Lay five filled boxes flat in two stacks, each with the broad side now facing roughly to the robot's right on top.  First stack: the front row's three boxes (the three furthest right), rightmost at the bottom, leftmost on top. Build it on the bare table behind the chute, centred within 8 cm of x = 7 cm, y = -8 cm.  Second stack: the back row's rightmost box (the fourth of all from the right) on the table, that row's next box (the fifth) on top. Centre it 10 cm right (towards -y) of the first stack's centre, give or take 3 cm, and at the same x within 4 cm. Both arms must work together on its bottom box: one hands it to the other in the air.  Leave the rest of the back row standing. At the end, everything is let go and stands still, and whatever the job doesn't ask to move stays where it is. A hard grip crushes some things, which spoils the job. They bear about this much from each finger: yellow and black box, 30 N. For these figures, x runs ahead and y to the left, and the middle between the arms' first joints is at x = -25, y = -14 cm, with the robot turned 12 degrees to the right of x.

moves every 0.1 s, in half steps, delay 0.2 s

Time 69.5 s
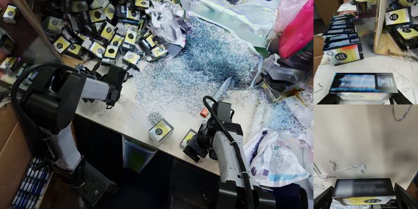C565 R535696306477596518440500420091 L424691364421539547553506585067

R546390494516500496500 L529434507514500497500
R526420516522498495500 L524456519522498495500
R502452517517494498500 L511482512514498497500
R495464512511496499500 L507490510509498500500
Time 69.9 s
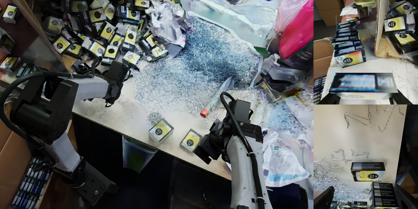C565 R543683303479595521438503421091 L427683362421540547553506584067

R495464512511496499500 L507490510507498501500
R496464514511498499500 L507490510507498501500
R496468514511498499500 L507492510
R496474509509498500500 L506498506
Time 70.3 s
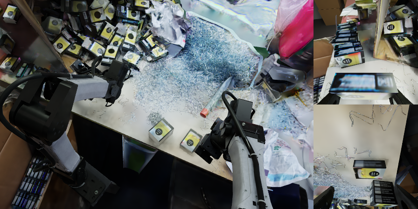C565 R543682303478595522439504421091 L427682363421539548553503585067

R496486505 L503502501
R496496502 L502506499
L500506500
L500506500
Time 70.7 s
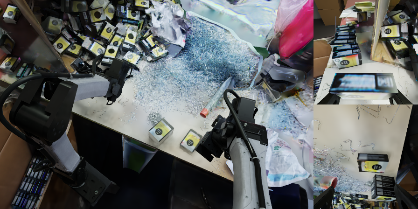C565 R542679304478594525440508421091 L428681364421537548552500585067

hold
hold
hold
hold
